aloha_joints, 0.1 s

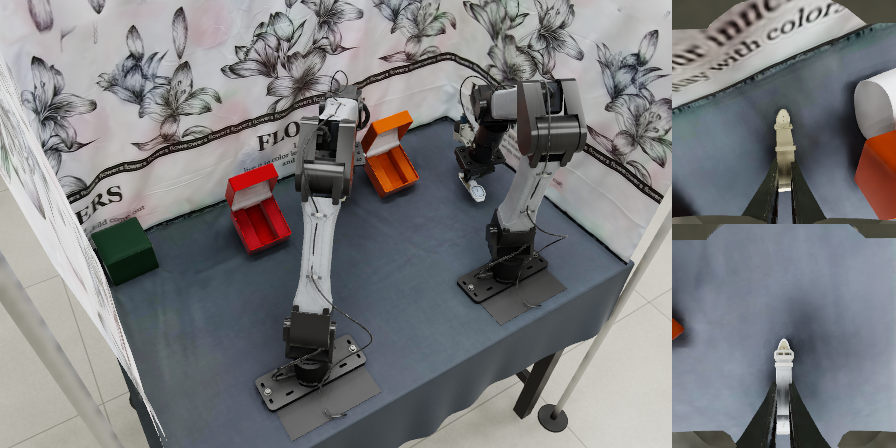R joints -26 83 46 -41 -4 -13, 246 -337 40, 21 -3 -98, -22 -98 -2, 13. L joints -38 131 109 -54 -5 -17, 403 -65 45, 24 -7 -97, -34 -94 -2, 13. Camera -492 466 962, 60 -35 -72, -51 -86 0
[-0.660, 2.286, 1.903, -0.951, -0.091, -0.300, 0.14, -0.458, 1.451, 0.795, -0.710, -0.072, -0.228, 0.14]

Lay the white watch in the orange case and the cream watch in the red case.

[-0.658, 2.170, 1.875, -1.000, -0.088, -0.299, 0.00, -0.437, 1.350, 1.034, -0.959, -0.067, -0.209, 0.00]
